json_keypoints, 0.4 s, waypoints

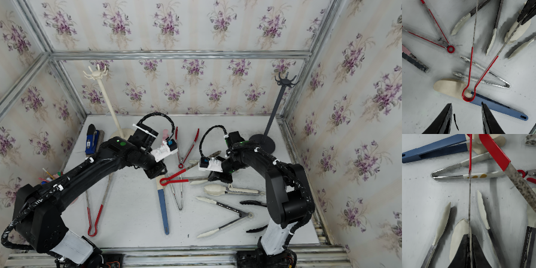R 295 -120 97, -4 61 -79, 100 3 -2, 4. L 297 72 174, 25 -38 -89, -83 -56 0, 36. Camera -136 -58 891, 65 -2 -76, -2 -100 2
{"right": {"points": [299.3, -193.4, 191.8, 282.8, -120.3, 97.3, 306.5, -119.5, 96.8]}, "left": {"points": [266.4, 117.0, 280.4, 273.7, 55.8, 173.7, 320.0, 87.2, 173.5]}}

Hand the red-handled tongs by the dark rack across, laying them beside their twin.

{"right": {"points": [302.6, -179.6, 198.5, 282.8, -101.5, 109.1, 302.6, -99.2, 108.9]}, "left": {"points": [267.0, 117.0, 280.6, 274.1, 56.2, 173.7, 320.1, 87.4, 173.5]}}
